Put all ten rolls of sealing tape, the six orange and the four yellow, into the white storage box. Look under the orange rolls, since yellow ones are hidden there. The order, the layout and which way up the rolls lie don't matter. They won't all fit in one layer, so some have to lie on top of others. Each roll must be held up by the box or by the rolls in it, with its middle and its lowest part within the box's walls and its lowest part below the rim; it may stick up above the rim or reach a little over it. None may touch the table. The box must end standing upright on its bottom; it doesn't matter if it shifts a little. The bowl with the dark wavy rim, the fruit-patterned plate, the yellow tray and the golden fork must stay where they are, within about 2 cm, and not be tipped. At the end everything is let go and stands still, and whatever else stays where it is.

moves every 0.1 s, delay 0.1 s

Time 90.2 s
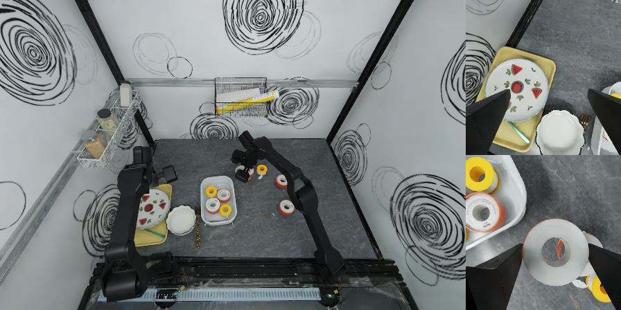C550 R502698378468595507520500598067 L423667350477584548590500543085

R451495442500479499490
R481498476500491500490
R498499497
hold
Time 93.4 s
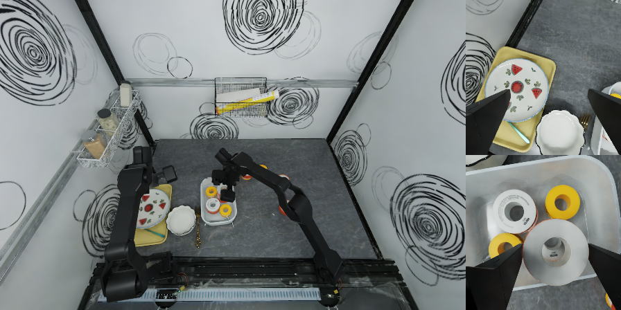C550 R491703362467594501502499600067 L423667350477585548590500543085

R499513500
R499513501
R500510500
R500507500
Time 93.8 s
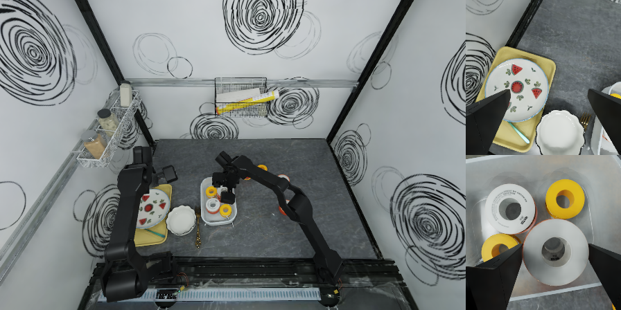C550 R491707362467594501502499600067 L423667350477585548590500543085

R500503500500500501514
R500501500500500501513
R500501500500500500510
hold
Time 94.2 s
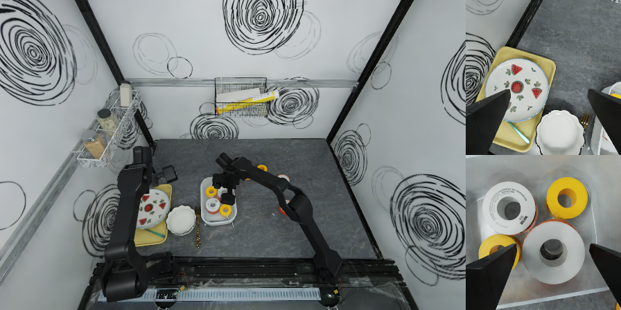C550 R491708362466594501501499600080 L423667350477585548590500543085

hold
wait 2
R501493500
R501484499
R515472512500505501494
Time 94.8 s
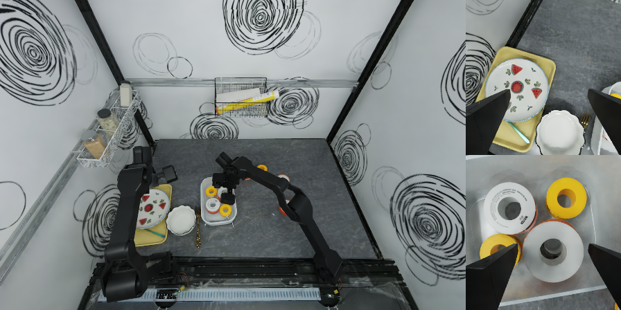C550 R491705362467594501502500600080 L423667350477585548590500543085

R530465524500511502494
R523477520500509502500
R507492506
R498500498
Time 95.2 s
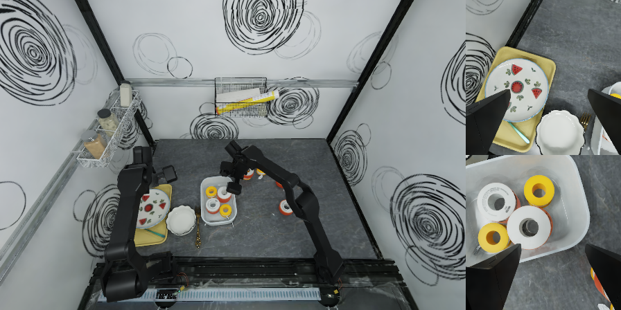C550 R498696369465594505512499599072 L423667350477585548590500543085

hold
hold
hold
hold
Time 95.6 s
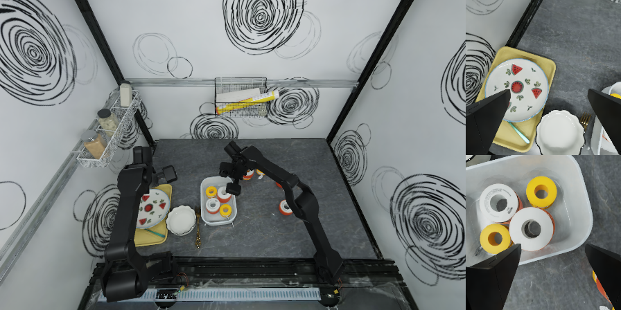C550 R498696369465594504512500599072 L423667350477585548590500543085

hold
R508503511500504500500
R528507536501516501500
R557514565502530503500
R581518579502540505500
R593517576503542506500
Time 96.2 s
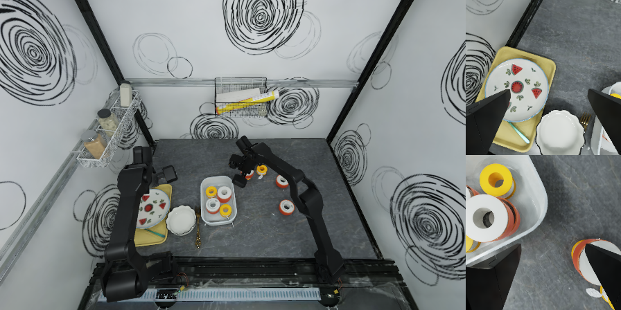C550 R518702390466592519545499589072 L423667350477585548590500543085

R586514559503537505500
R559509536502524503500
R524503513501510501500
R504500502
